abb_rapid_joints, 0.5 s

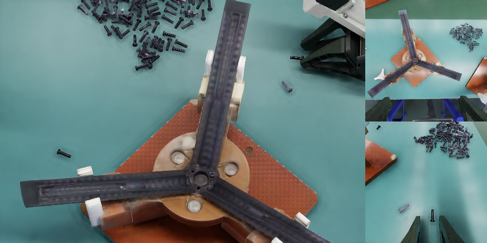R joints 8 138 98 -43 -54 -79, 440 -109 22, -4 82 -58, 100 4 -2, 26. L joints 13 77 99 -85 7 10, 272 351 316, 48 -2 -88, 0 -100 2, 92. Camera -95 -25 836, 45 6 -89, 16 -99 1
T_ROB_R: MoveAbsJ [8.2,137.6,98.1,-43.4,-54.4,-79.4], vmax, fine, tool0;
T_ROB_R: g_MoveTo 26.3;
T_ROB_L: MoveAbsJ [12.7,76.7,99.3,-84.8,7.0,10.3], vmax, fine, tool0;
T_ROB_L: g_MoveTo 92.2;

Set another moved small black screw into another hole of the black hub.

T_ROB_R: MoveAbsJ [8.6,138.8,99.0,-42.3,-54.1,-79.3], vmax, fine, tool0;
T_ROB_R: g_MoveTo 26.4;
